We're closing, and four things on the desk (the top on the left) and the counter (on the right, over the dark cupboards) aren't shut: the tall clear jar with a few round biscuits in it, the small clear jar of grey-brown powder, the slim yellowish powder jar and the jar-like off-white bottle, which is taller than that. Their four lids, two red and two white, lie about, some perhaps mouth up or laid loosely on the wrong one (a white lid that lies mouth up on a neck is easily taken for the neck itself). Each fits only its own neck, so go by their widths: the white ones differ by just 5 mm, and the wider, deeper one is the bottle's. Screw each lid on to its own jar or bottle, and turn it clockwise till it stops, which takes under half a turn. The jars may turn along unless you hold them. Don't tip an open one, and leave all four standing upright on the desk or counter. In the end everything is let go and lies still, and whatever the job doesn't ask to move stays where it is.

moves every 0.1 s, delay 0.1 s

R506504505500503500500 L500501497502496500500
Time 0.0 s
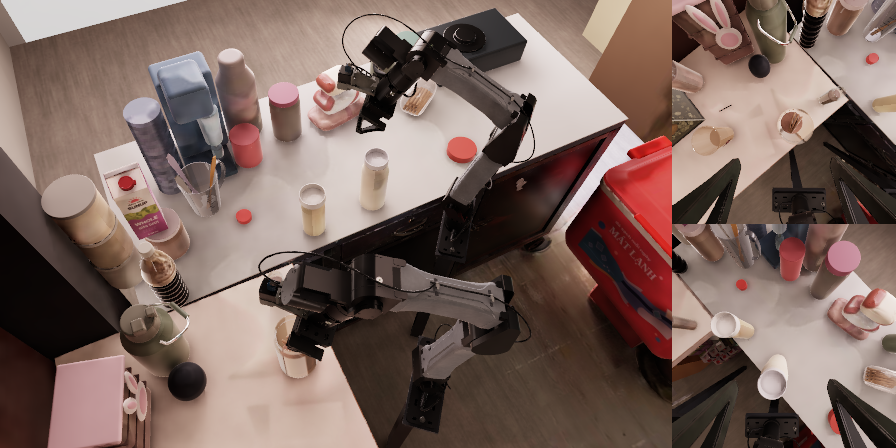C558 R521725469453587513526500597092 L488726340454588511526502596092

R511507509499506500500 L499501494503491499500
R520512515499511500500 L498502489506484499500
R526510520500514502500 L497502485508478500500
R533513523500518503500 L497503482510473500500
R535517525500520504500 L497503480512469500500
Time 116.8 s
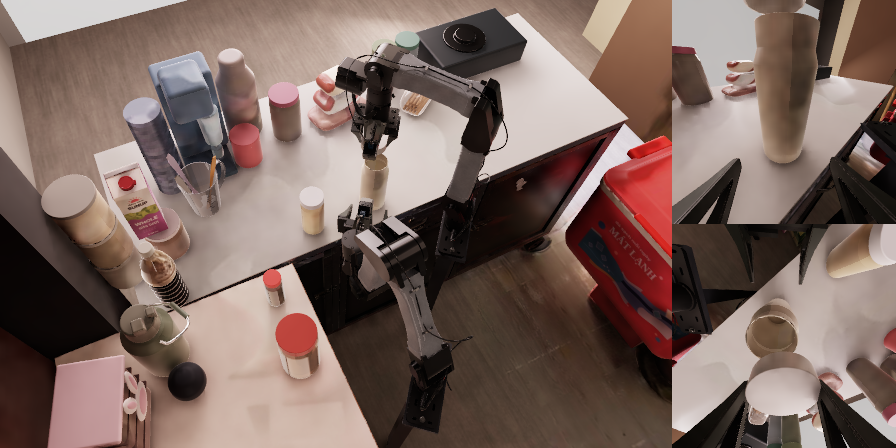C558 R529748468499600499402499518066 L529785444523510597597497477091

R507504495499497497500 L495508504
R507504495499497498500 L495508504
R506504495499498498500 L496507503
R504502496 L498505502
R502500498 L499502501
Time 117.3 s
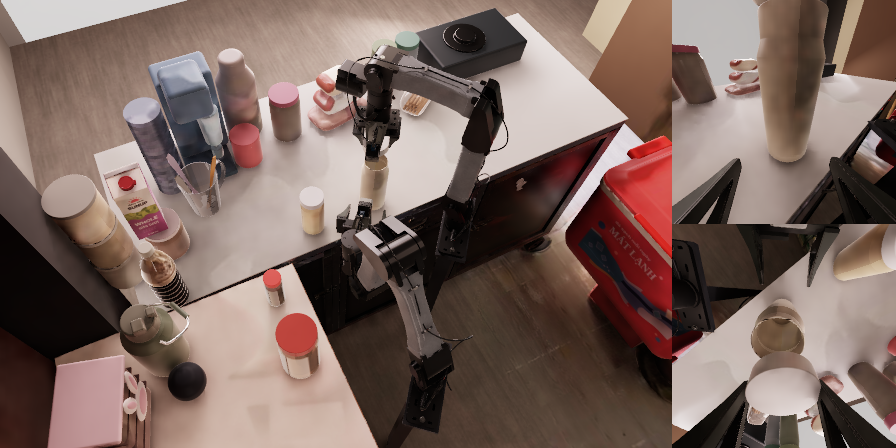C558 R531749467501600499401501515066 L527786445521511597598498479091

R502500499
hold
hold
hold
hold
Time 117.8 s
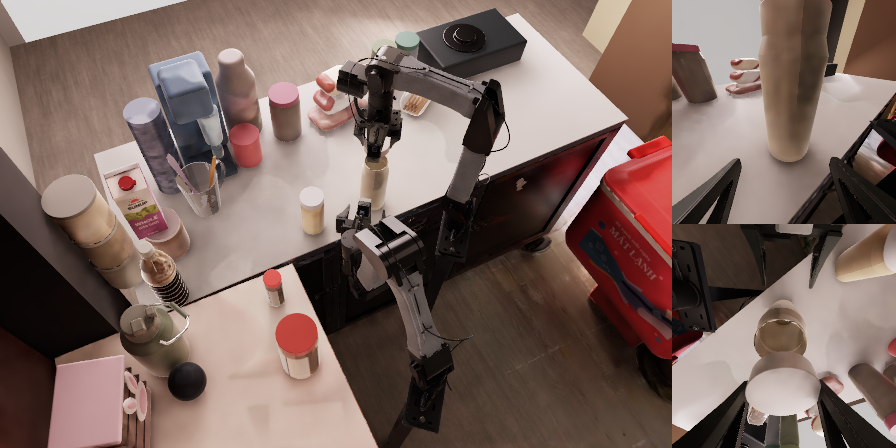C558 R531749467501600498401501514066 L527787445520511597598498480091

hold
R500500498
R500501496500499500500
R499502491 L503499503501501500500
R498502488 L506498506
R498503487 L509499516503500499500
R497504487 L509499523504500499500
R498505489 L508502529504499498500
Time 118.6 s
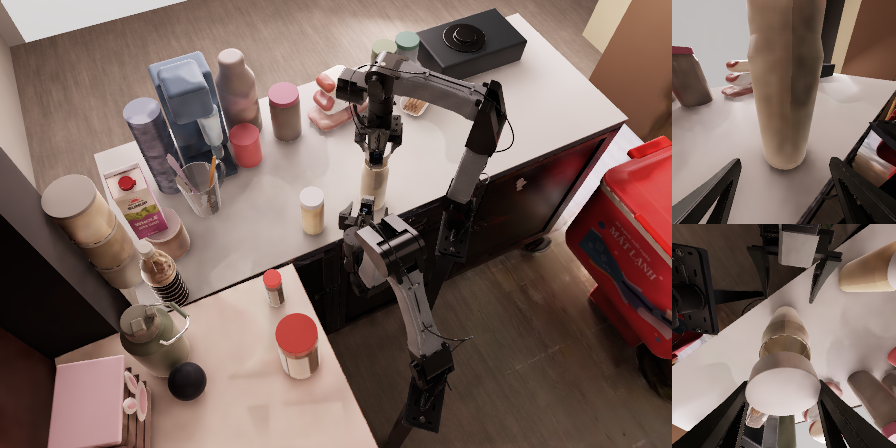C558 R532750462503600498401503511066 L530787449522510597597500478091

R496505492500503501500 L505502530504498498500
R496506497500503501500 L503501527505497498500
R496508499500503502500 L501501523504497497500
R497509500500503502500 L499501516503498497492
R498509499 L498500511502498498492
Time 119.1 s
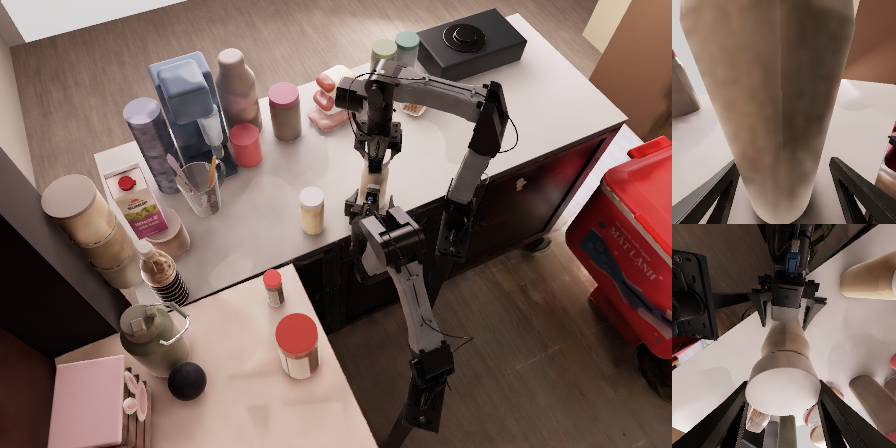C558 R531752460502600498401502512066 L533789460523504597597500477090

R499511499 L498498505
R498512500 L498498502
R498508499500501500490 L498498500501499498485
R500505499 L498498500501499498485
R499511500500510499490 L499498500500500499492
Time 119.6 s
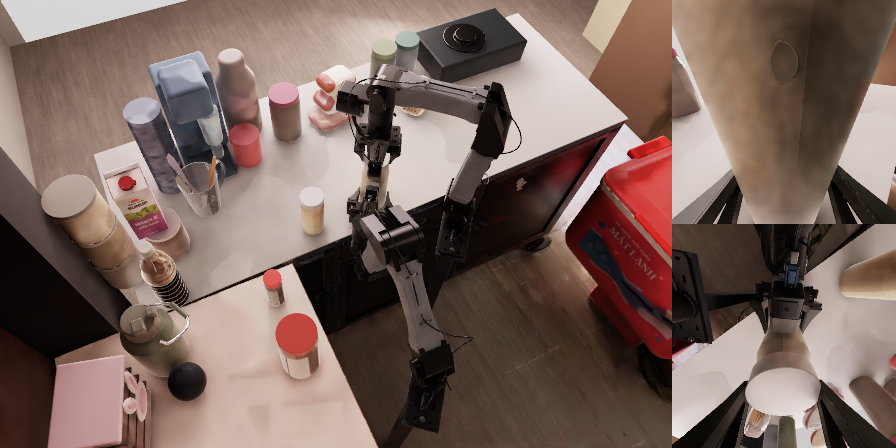C558 R531755460500600498401500512066 L533789462521503598598500479074

R499517500500518499490
R500517500499532498490 L501498499
R500516500498544496490 L501498499
R500516500497545495490 L501498499500500499507
R500515500497541495490
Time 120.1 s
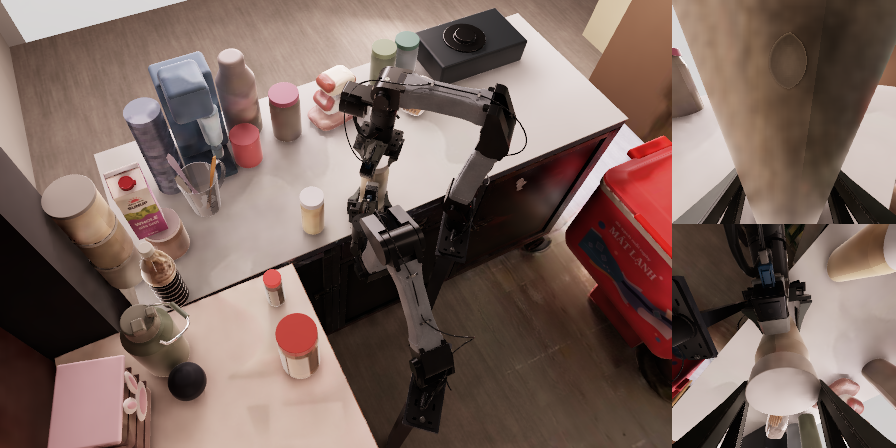C558 R531756460496600500407496538066 L532789462520503598598500480072

R500515499497529495490
R500515499497519495490
R500515499497511495490
R500515499497507495490
R500515499497506495490
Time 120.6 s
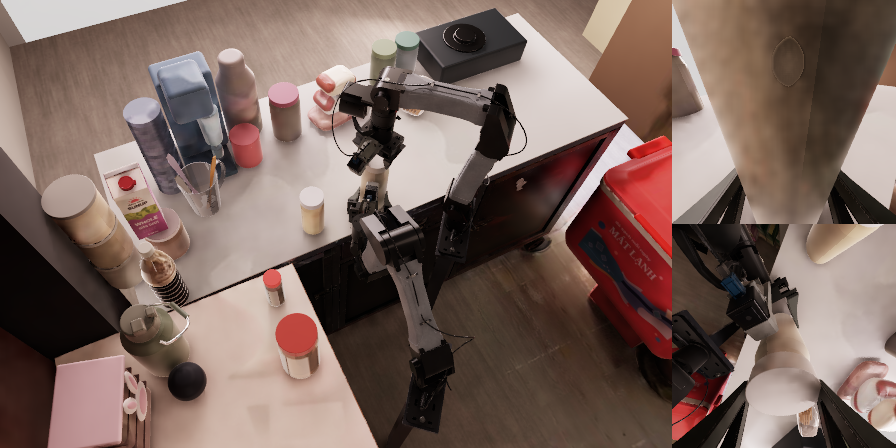C558 R531756460496600501420497560066 L532789462520503598598500480072

R500515499497505495490
R500515499497505495490
R500515499497504495490
R500515499497504495490
R500515499497504495490
R500515499497504495490
R500515499497504495490
R500515499497504495490
R499515499497516495490
R499515499497528495490
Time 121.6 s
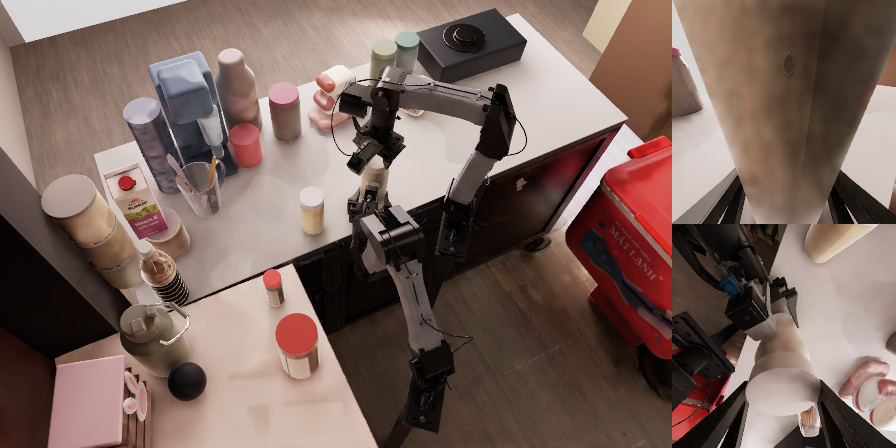C558 R531756460496600501421497562066 L532789462520503598598499480072

R499515500496548495490
R499515500496563496490
R499515500495573496490
R499515500495579496490
R498515500495579496490
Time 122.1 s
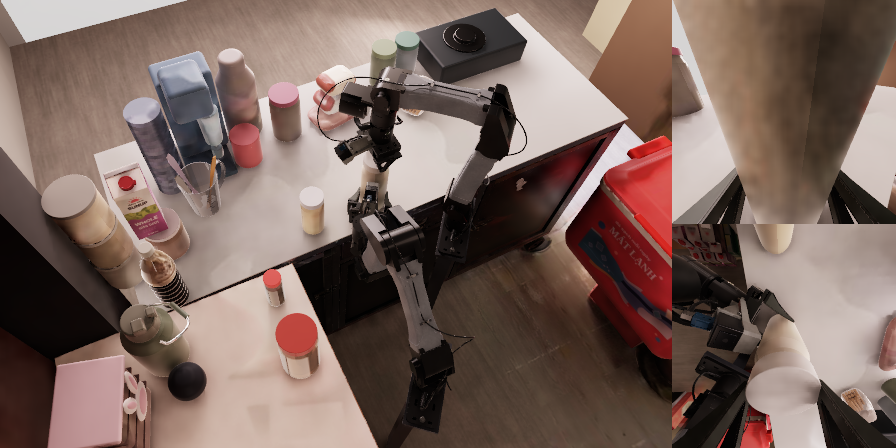C558 R531756460496600502467497594066 L532789462520503598598499480072

R498515500495579496490
R498511501497572497490
R497509501497567498490 L499500502
R497509501498543497490
R497509500498521497490 L499500502
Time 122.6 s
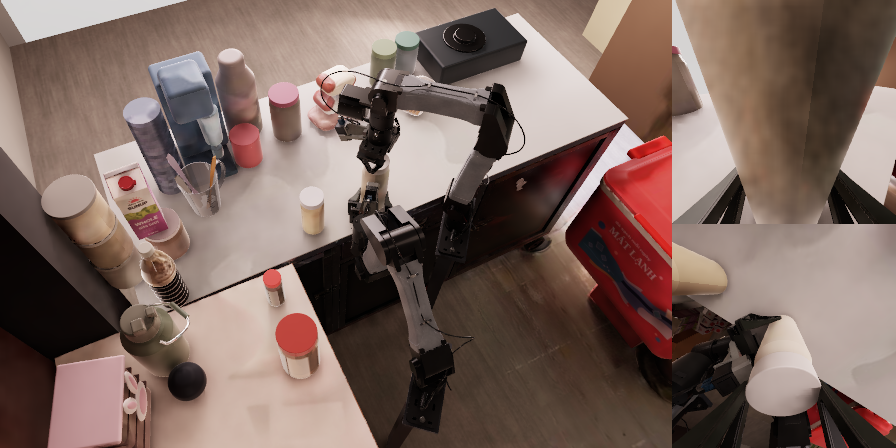C558 R531757460498600501549500587066 L533789462520504598598498480072

R497509501498504497490 L499500502
R497509501498496497490 L499500502
R497509501498506497490
R497509501498518498490 L499500502
R497509501498536498490 L499499502
